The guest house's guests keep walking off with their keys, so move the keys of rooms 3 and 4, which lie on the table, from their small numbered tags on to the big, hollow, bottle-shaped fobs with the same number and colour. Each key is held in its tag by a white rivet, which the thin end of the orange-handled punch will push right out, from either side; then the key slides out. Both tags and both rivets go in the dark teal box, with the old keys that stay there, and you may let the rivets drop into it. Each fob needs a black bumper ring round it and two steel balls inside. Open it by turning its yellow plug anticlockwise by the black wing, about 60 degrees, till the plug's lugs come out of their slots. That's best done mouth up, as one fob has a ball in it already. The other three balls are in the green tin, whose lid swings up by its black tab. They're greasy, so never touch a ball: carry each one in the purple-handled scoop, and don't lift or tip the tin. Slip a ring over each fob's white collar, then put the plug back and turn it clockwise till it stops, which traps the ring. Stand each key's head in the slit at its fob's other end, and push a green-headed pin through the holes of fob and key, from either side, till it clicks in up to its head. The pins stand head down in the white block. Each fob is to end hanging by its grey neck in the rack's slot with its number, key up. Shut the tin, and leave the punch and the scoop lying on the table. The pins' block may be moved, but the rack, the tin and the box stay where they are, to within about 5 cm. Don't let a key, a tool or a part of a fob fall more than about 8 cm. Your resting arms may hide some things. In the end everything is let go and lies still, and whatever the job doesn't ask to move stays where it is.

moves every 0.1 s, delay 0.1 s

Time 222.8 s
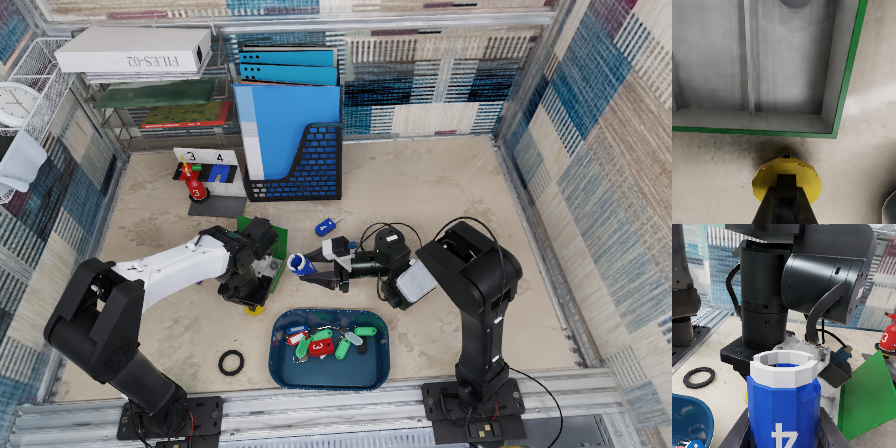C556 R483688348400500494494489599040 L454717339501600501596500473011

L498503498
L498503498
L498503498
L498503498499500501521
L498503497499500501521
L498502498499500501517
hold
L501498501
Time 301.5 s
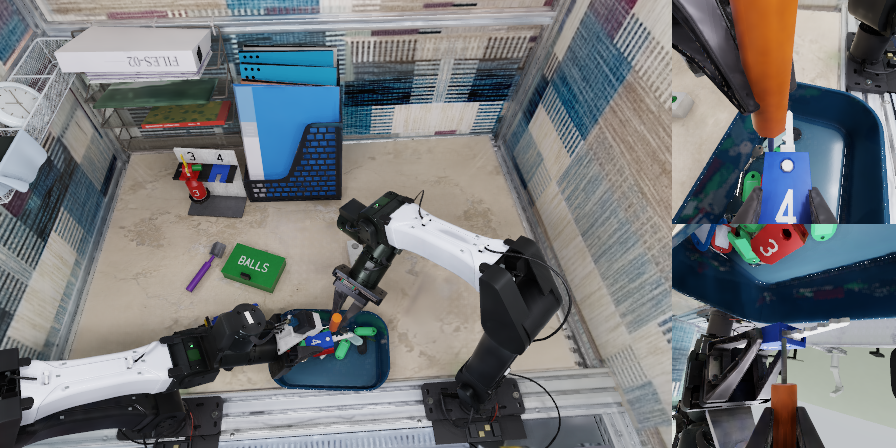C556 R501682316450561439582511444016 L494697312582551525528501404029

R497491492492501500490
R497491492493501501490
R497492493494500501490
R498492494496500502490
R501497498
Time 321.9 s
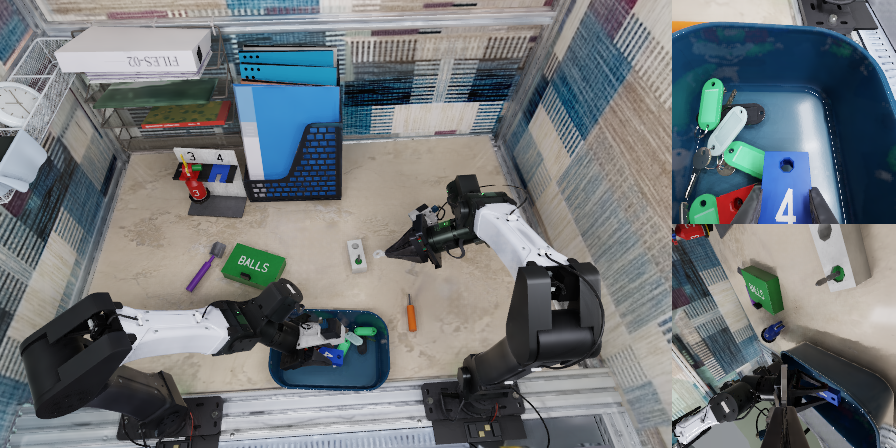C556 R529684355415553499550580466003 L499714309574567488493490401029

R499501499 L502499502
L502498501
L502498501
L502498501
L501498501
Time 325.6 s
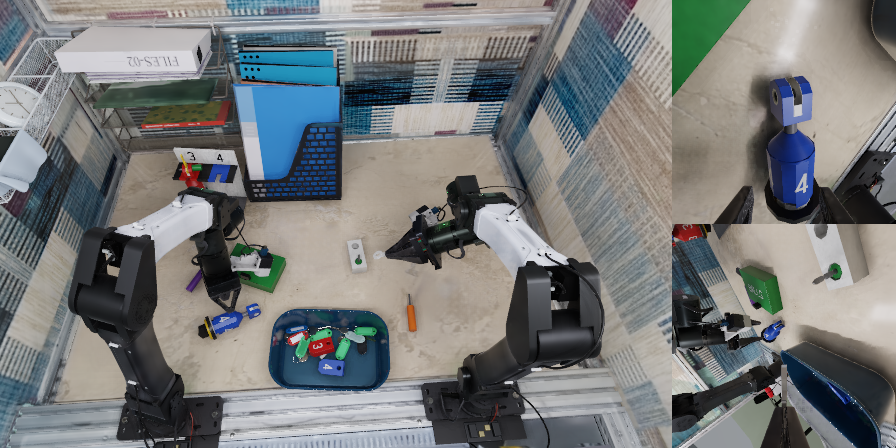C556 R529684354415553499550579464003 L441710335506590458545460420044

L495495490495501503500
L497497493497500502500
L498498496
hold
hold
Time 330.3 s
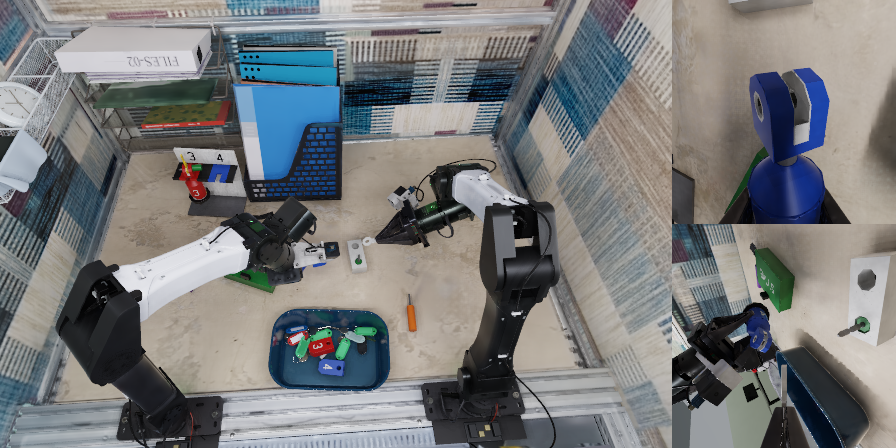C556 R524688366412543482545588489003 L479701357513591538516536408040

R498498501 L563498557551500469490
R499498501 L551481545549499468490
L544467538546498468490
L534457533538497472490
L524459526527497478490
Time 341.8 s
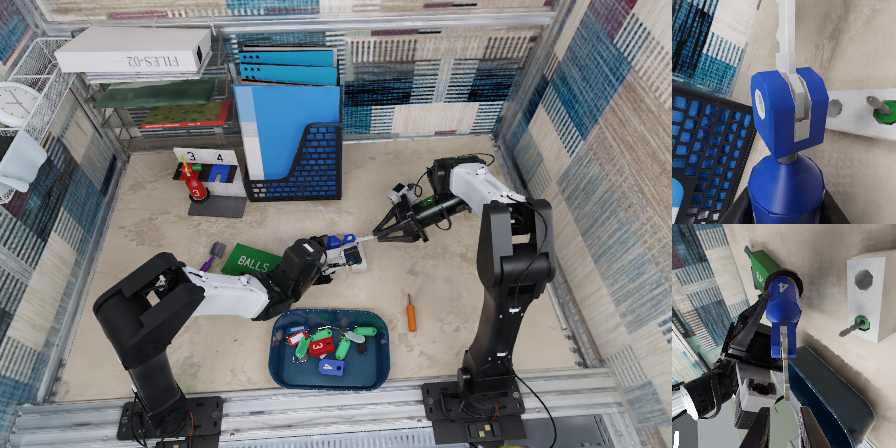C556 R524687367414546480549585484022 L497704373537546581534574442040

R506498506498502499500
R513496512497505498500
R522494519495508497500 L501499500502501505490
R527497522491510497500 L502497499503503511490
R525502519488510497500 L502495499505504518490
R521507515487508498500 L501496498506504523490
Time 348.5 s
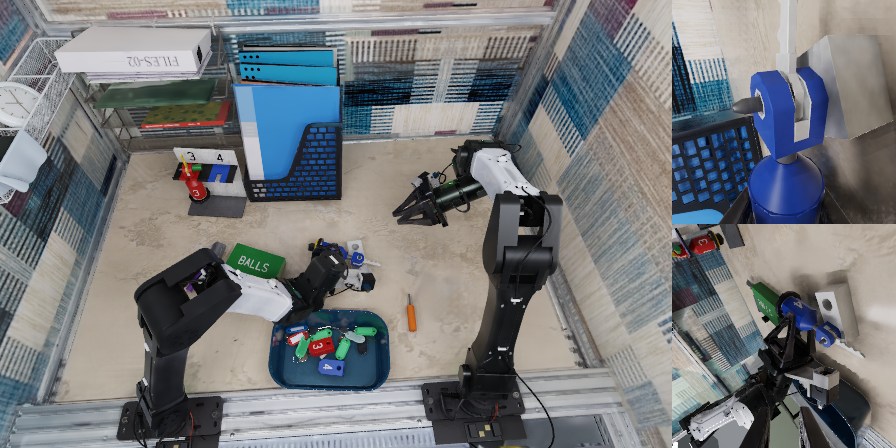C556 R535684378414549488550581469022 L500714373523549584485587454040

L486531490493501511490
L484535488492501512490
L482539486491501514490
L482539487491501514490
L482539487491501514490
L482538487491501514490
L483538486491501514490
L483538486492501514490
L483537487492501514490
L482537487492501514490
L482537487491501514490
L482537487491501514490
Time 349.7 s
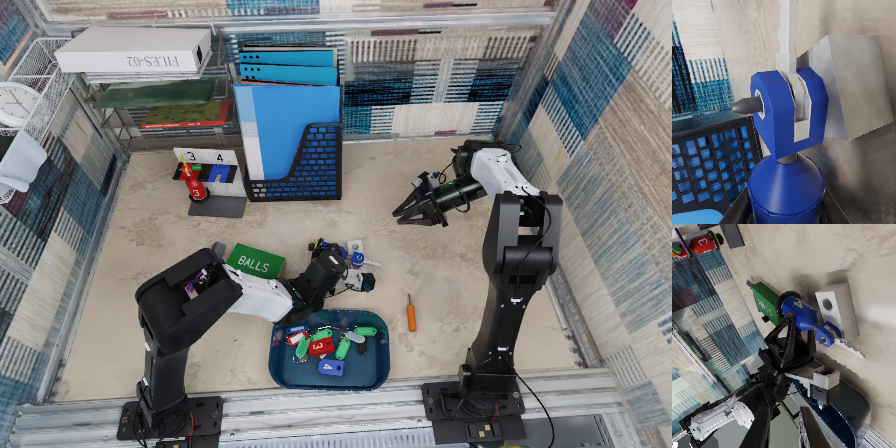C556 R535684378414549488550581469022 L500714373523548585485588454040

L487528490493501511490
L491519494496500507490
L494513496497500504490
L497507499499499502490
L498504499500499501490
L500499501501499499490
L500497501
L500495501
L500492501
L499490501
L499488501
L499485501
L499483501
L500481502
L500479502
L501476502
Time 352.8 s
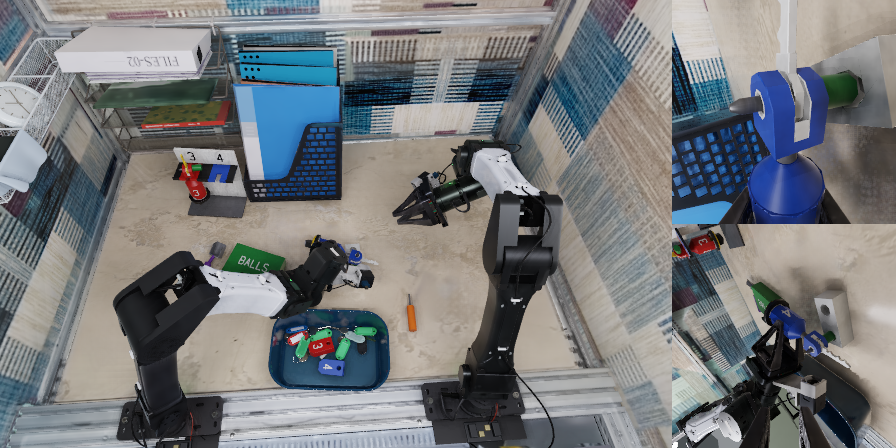C556 R535684378414549488550581469022 L499706372522552583481585451040

L502492504503498496490
L500499502
hold
L499503500
L499504500
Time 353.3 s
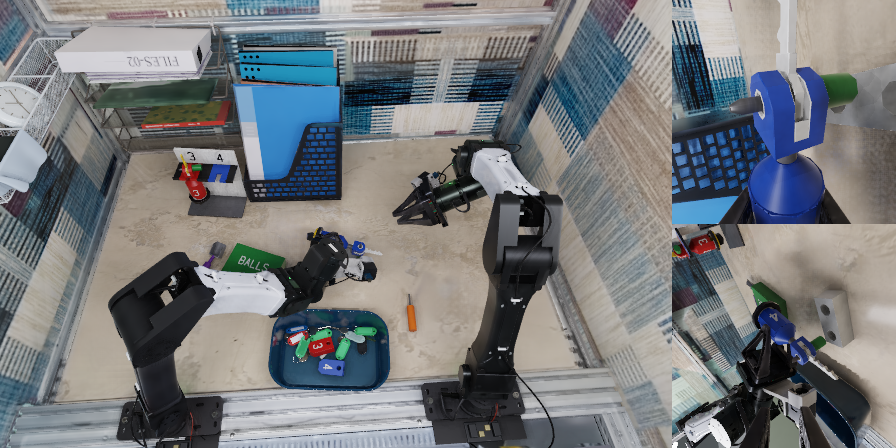C556 R535684378414549488550581469022 L500702374523547585486588455040

L499505499
L499505499
L499505499
L499505499
L499505499
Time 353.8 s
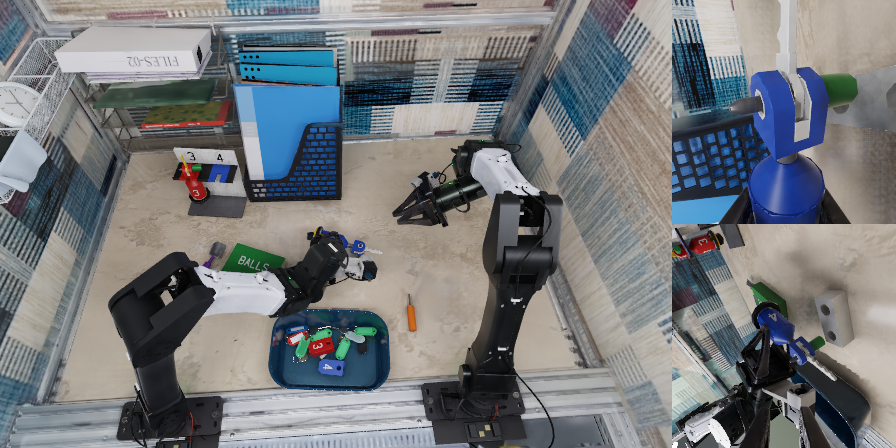C556 R535684378414549488550581469022 L500701374523547585487588455040

L499505499
L499505499
L499505499
L499505499
L499505499
L499505499
L499504499
L499503499
hold
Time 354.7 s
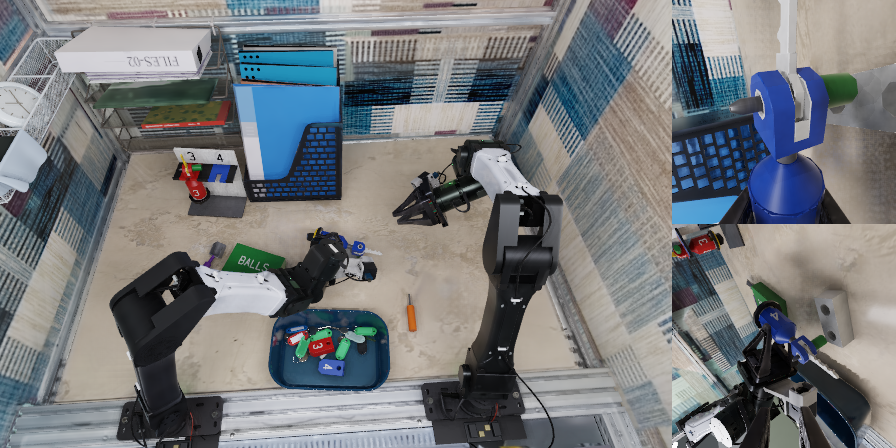C556 R535684378414549488550581469022 L500702374523547585487588455040

hold
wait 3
L490498504498496495490
L480496508496491489490
L470493512495486481490
L463485517495483475490
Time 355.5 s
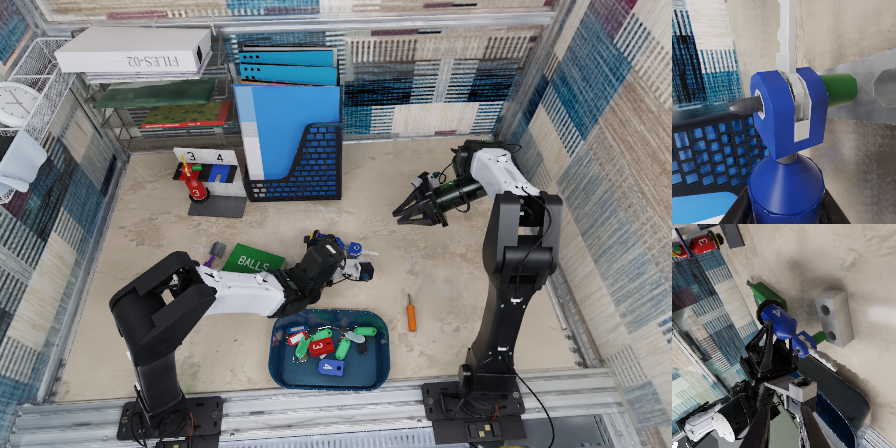C556 R535684378414549488550581469022 L496705374520549585491587451040

L462477517498481470490
L465471518500481466490
L468470517503481465490
L468472517504482465490
L468473517506482465490
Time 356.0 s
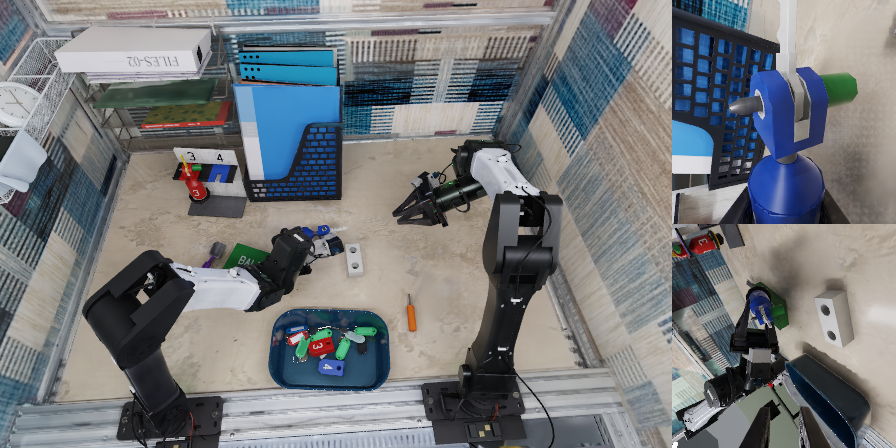C556 R535684378414549488550581469022 L478704380511548587530582451040

L467473518508482465490
L467473519510482465490
L467472520512482465490
L467472520514482465490
L467473520515482465490
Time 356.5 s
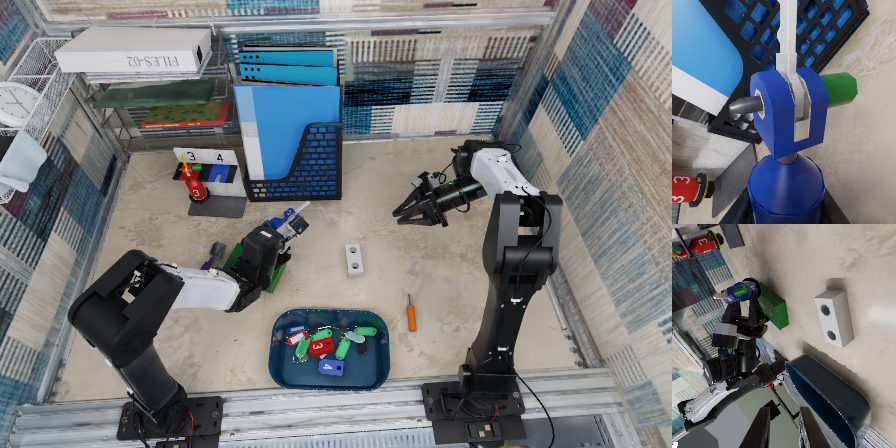C556 R535684378414549488550581469022 L461704385501541591567567469040

L466477520516482466490
L465482520517482468490
L464488519517481470490
L462489518519481471490
L461487518521480472490
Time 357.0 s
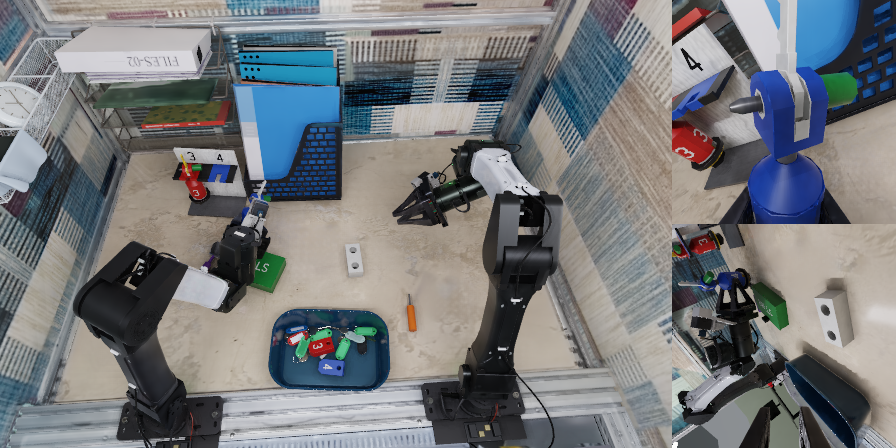C556 R535684378414549488550581469022 L446702391489528595591542498040

L459484518524480472490
L460483520525481474490
L461482522526481476490
L474479528522486482490
L487476531518492487490
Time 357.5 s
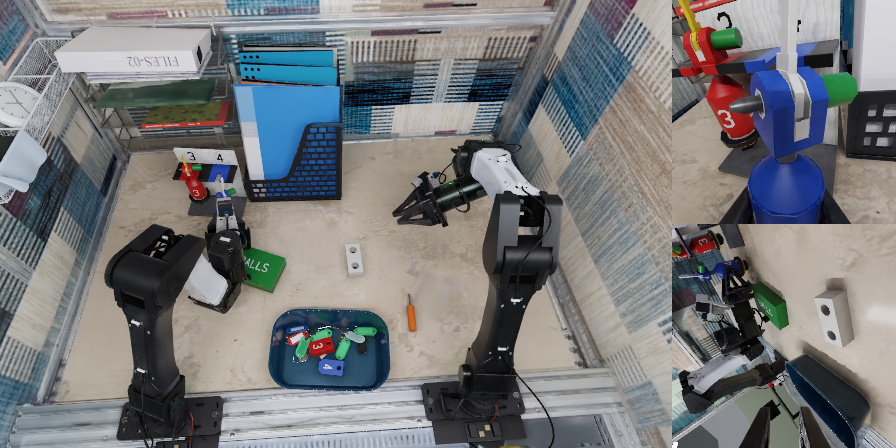C556 R535684378414549488550581469022 L429706397469514594595515529040

L496476523513497492490
L500482513508499496490
L501488506505500498490
L501492504503500499490
L501492504503500499490
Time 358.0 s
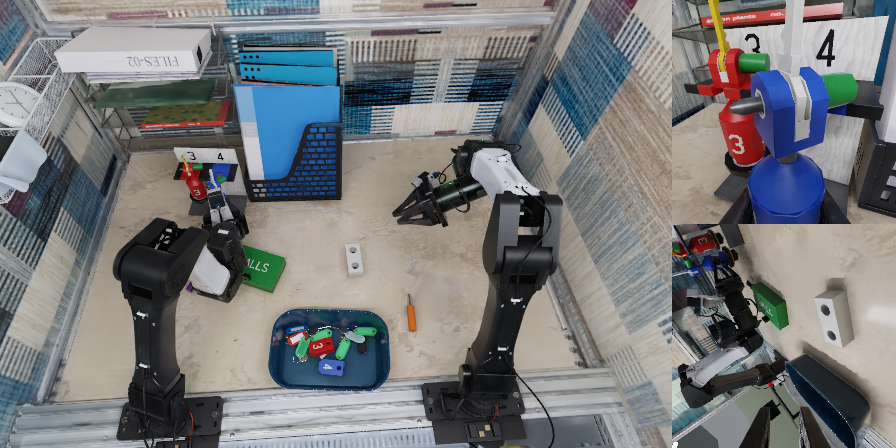C556 R535684378414549488550581469022 L427702402464506593593504535040

L501492504503500499490
L501492504503501499490
L501494503
L500497502
L500498501
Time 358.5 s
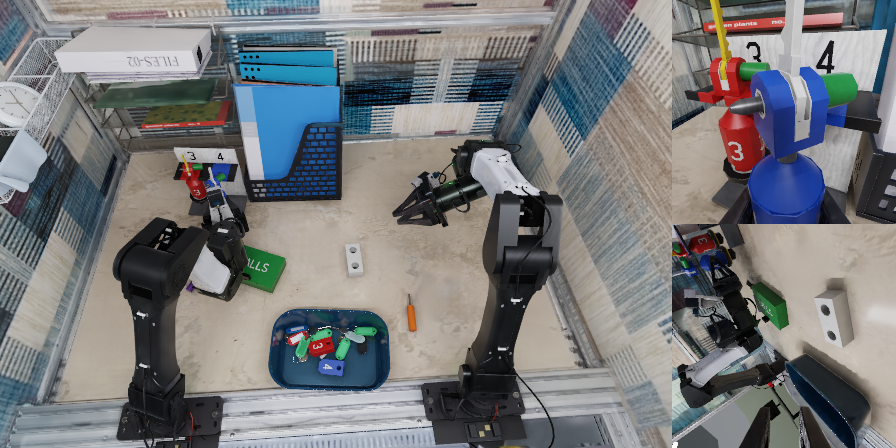C556 R535684378414549488550581469022 L427700403464504593593503536040

hold
hold
hold
hold
hold
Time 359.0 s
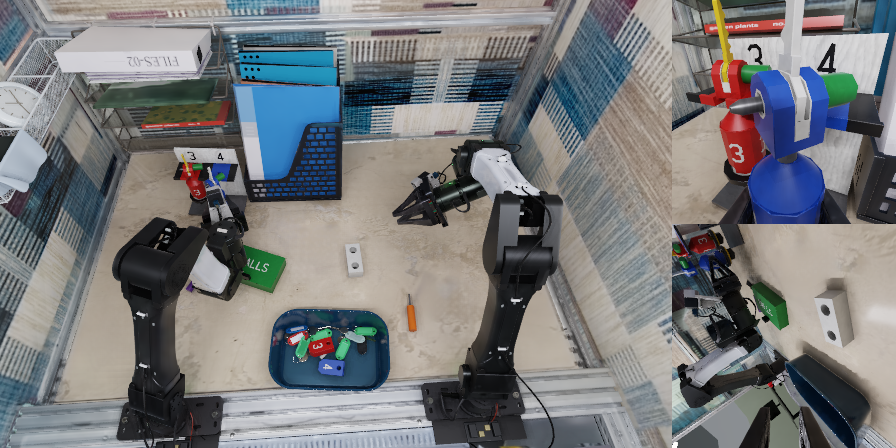C556 R535684378414549488550581469022 L427700403464504593593502536040

hold
hold
L503499504500498499490
L506499508501497499490
L505500511500497499490
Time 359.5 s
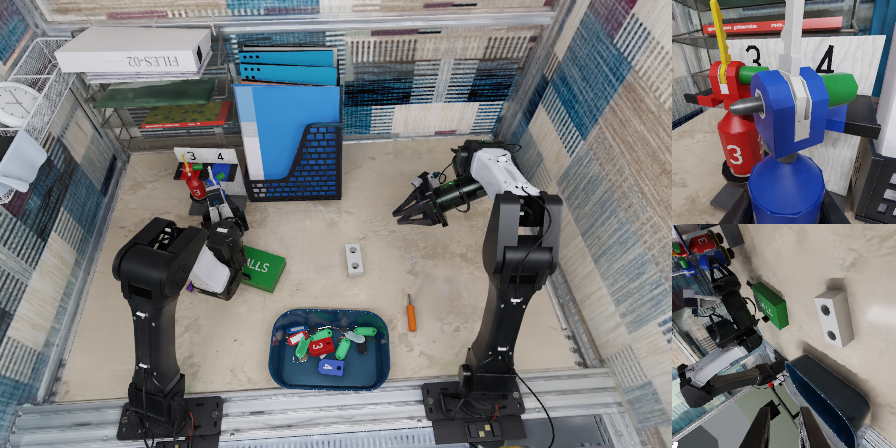C556 R535684378414549488550581469022 L427699404464503593593501536040

L501505509498497500490
L500511505496498501490
L501512505496499501490
L501510503497499501490
L501509502497499501490
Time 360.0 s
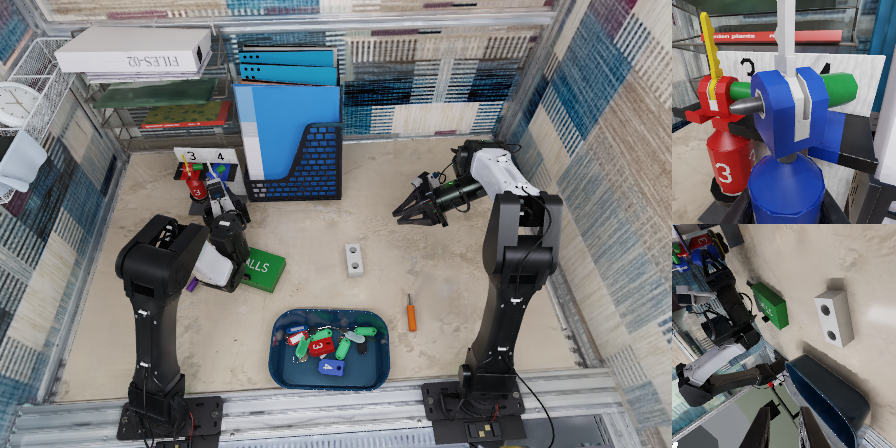C556 R535684378414549488550581469022 L427698408463501593593499537040

L501507500497499501490
L501508500497499501490
L502508500497499501490
L501508500497499501490
L500507500497499501490
L499506499
L500504499
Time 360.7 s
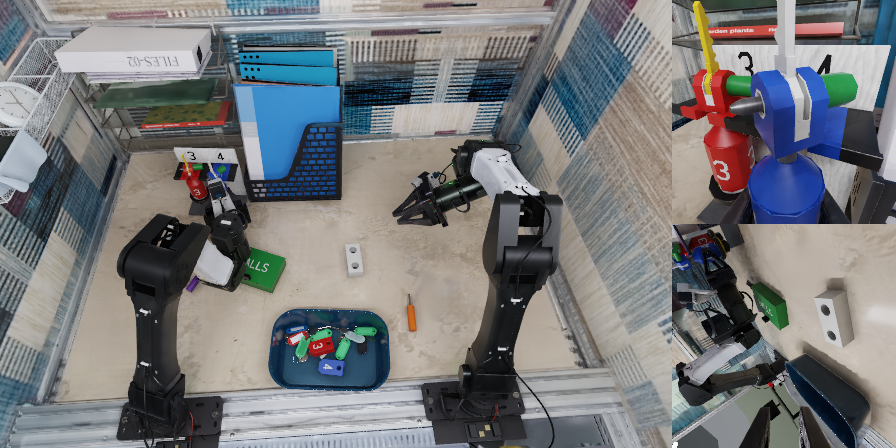C556 R535684378414549488550581469022 L427699408462503593593500538040

L500502499
hold
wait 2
L504500500
L508500499
L506500502
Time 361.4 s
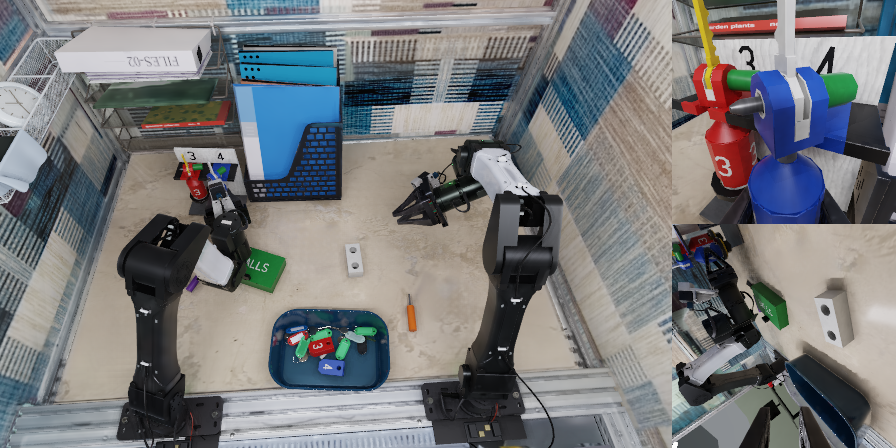C556 R535684378414549488550581469022 L427700408461504592592501539040

L504499504
L501499506
L500499507
L500499508
L500500508
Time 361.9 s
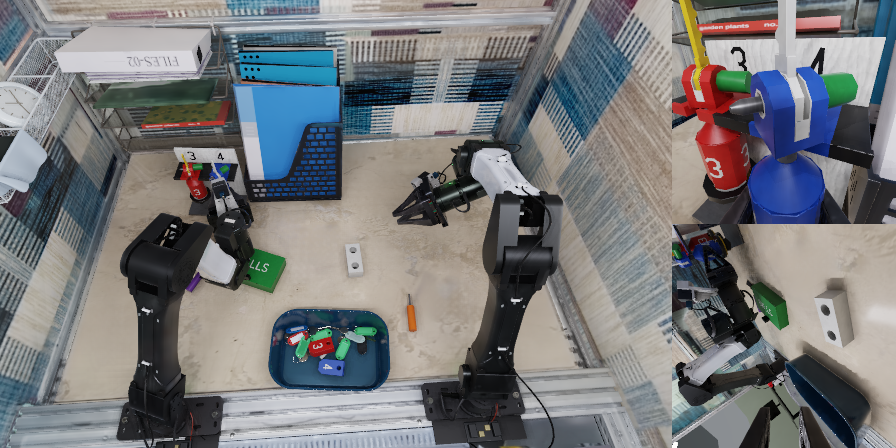C556 R535684378414549488550581469022 L428700409461504592592501539040

L501500507
L502500505
L502500503
L502500502
L502500502
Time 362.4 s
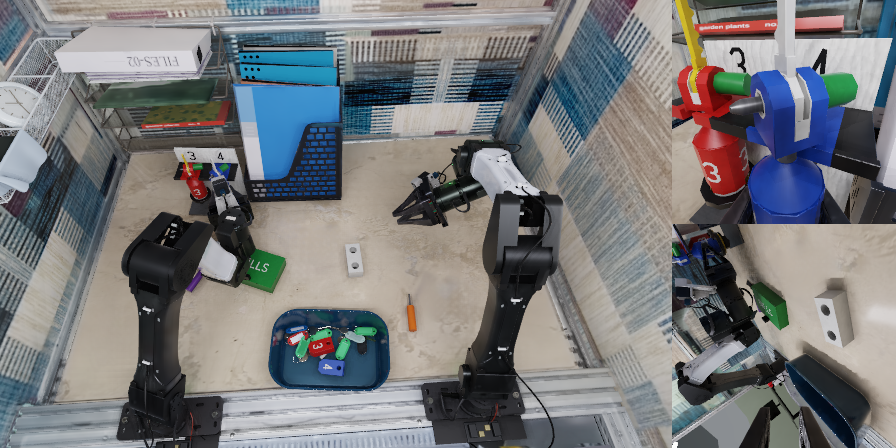C556 R535684378414549488550581469022 L428700410460504592592501540040

L503500502
L503500502
L502500502
L502500502
L502499501
L502499501
hold
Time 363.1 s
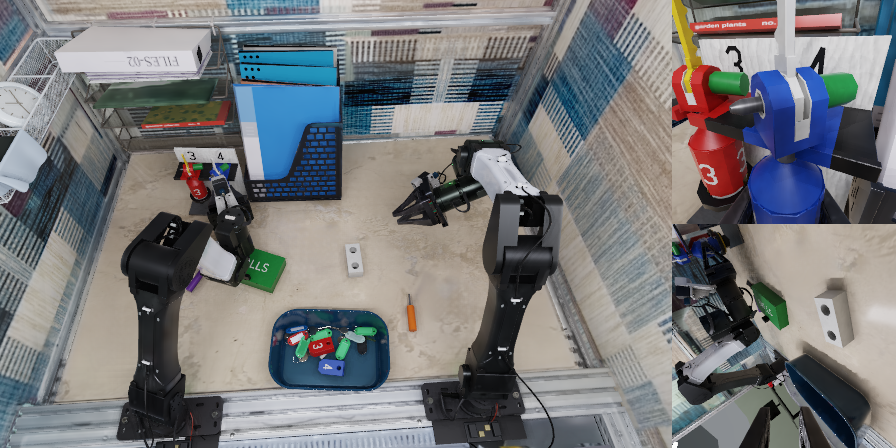C556 R535684378414549488550581469022 L428700411462504592592501538040

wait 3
L499499503
L499499505500499500490
L500499507
L500500508
L499502507
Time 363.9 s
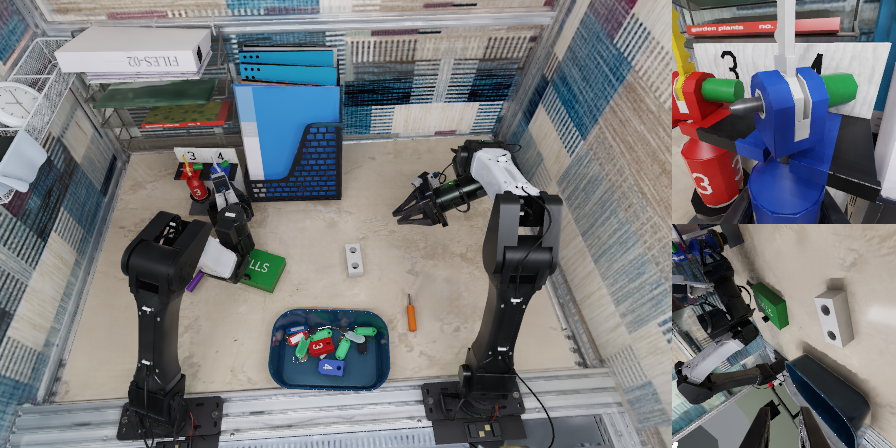C556 R535684378414549488550581469022 L428699413462504592592501538040

L499502507
L500503504
L500503502
L500505500
L499506500
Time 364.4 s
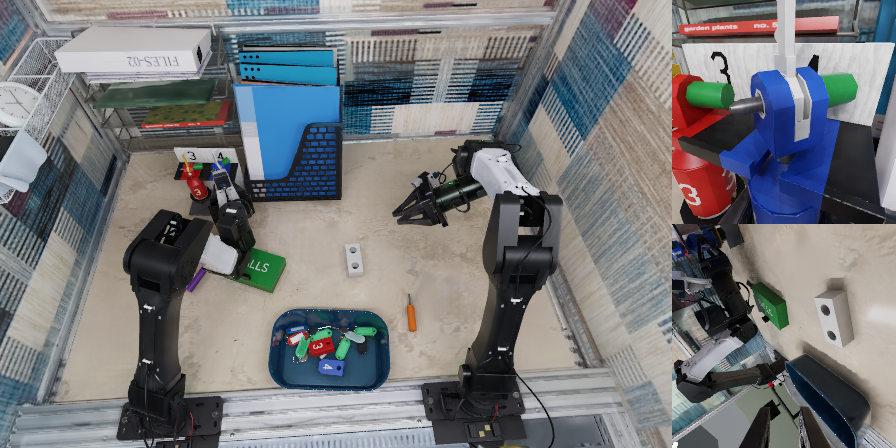C556 R535684378414549488550581469022 L428699415462503592592501538040

L499507500
L498506500
L498503499
hold
hold
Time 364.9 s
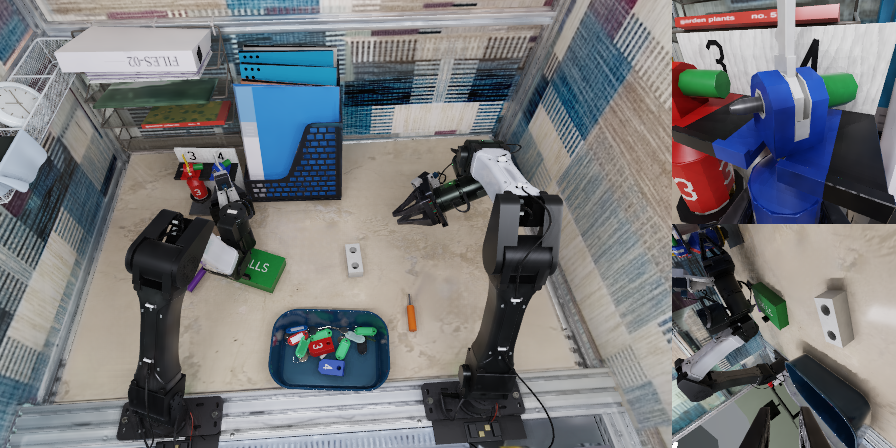C556 R535684378414549488550581469022 L428701415462504592592501538040

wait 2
L499500499500499499517
L499501499500499499517
L499501499500499500515
L498504499
L498506498
L498507498
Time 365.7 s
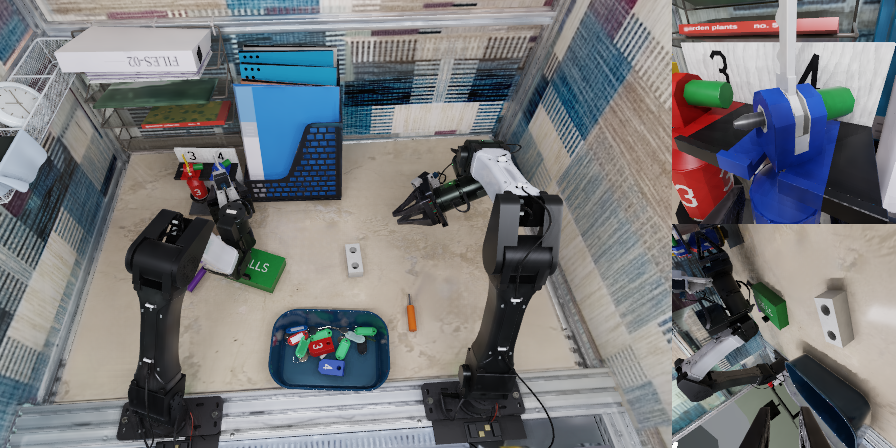C556 R535684378414549488550581469022 L429700416462502592592500538055

L502507491
L506506484
L509505474
L513498468
L512489468
L509480471504499498500
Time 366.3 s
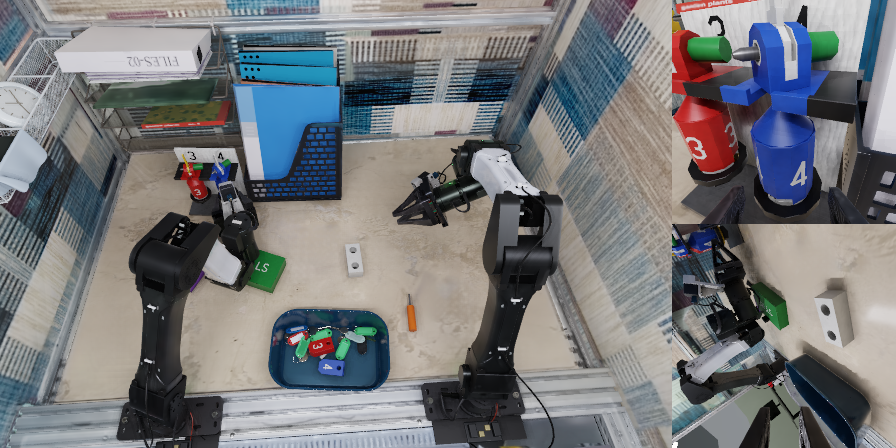C556 R535684378414549488550581469022 L431705410462507592593504538055

L504479481505498498500
L500483489504498498500
L499488494503498498500
L499490495
L499490496
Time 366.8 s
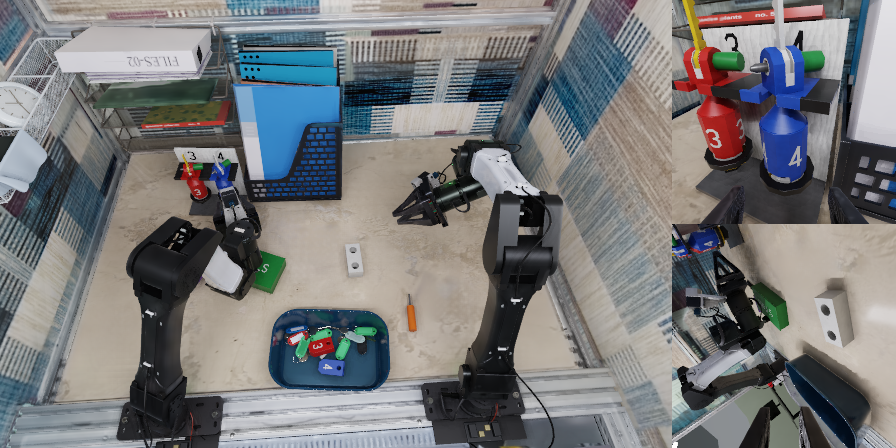C556 R535684378414549488550581469022 L434702404462506592593503538055

L500490496
L500491497
L501495498
hold
hold
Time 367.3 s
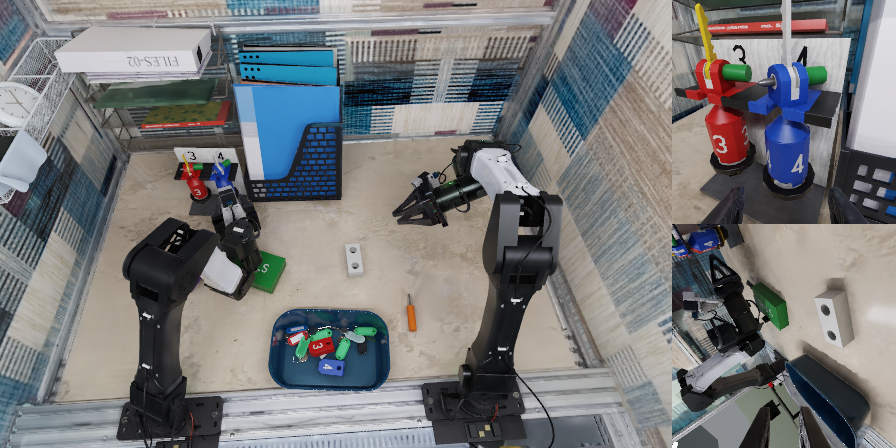C556 R535684378414549488550581469022 L434700403461504592592501539055

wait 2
L500489499
L500478498
L502464495
L504457491
L505466488497501502500
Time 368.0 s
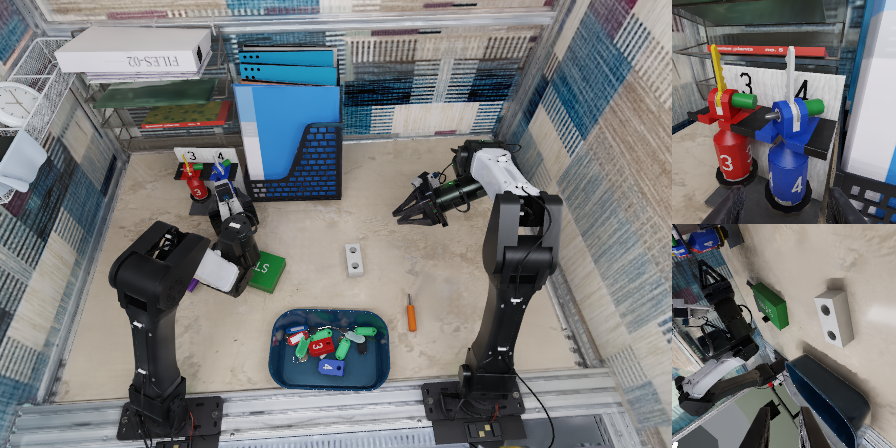C556 R535684378414549488550581469022 L434690402461502592592498539055

L505478487495500503500
L502498492493500504500
L501510496492500504500
L499514499493499504500
L499512500494500503500
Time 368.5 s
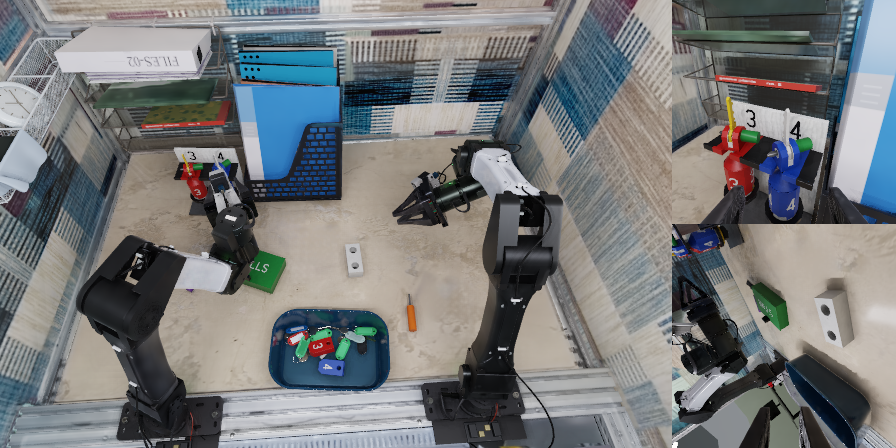C556 R535684378414549488550581469022 L436679398462501592592497538055

L500508500496500502500
L500507501497500502500
L500505501
L500503501
L500503501
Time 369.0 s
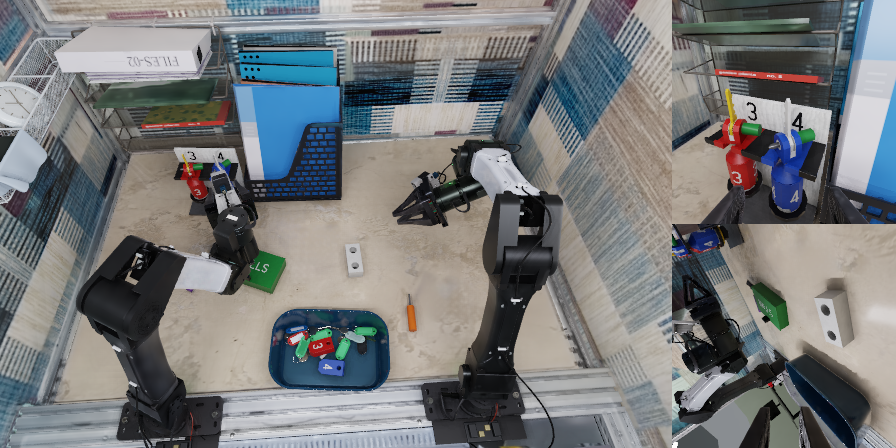C556 R535684378414549488550581469022 L436681398462504592592500539055

L500502501
hold
hold
hold
hold
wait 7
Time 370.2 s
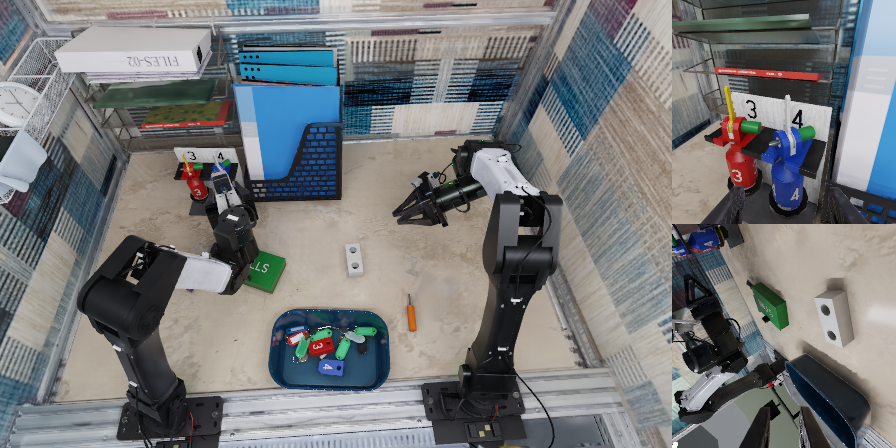C556 R535684378414549488550581469022 L436682398462504592592501538055

hold
hold
hold
hold
hold
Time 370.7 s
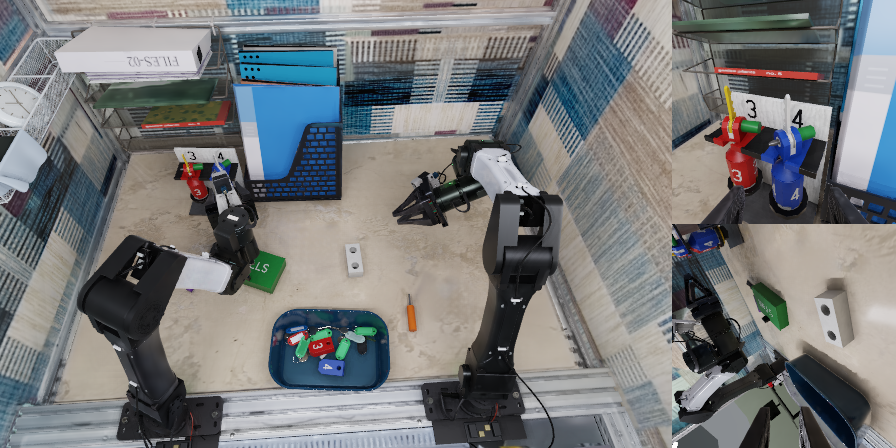C556 R535684378414549488550581469022 L436682398462504592592501538055

hold
hold
hold
hold
hold
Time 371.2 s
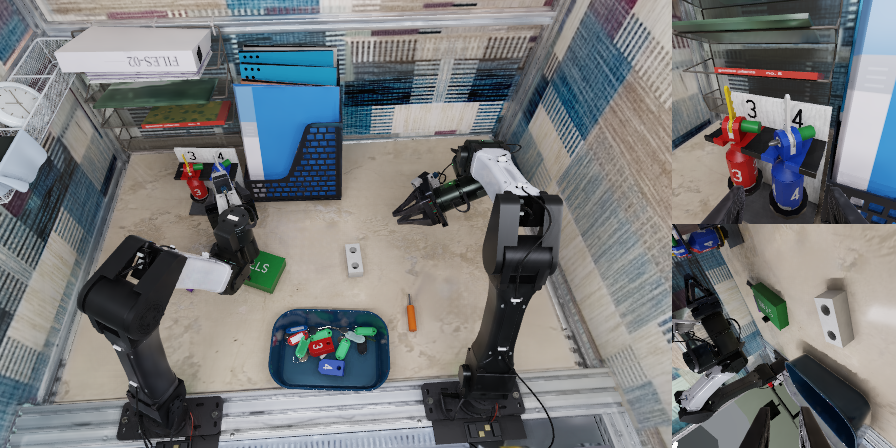C556 R535684378414549488550581469022 L436682398462504592592501538055

done
